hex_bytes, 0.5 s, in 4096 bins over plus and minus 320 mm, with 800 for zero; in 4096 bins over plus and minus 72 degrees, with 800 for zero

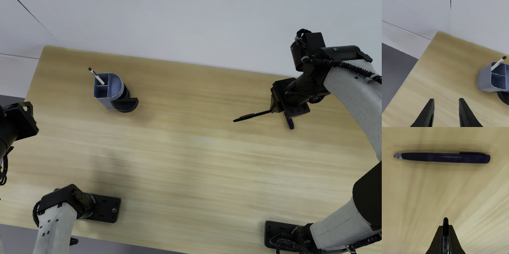R 248 619 216, -16 99 -5, 28 0 -96, 7. L -388 477 169, -22 65 73, 96 0 29, 31. Camera 701, 0 97 25, 100 0 0

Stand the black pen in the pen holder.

6C274975C9668F462CFFF800800800800800800AAA
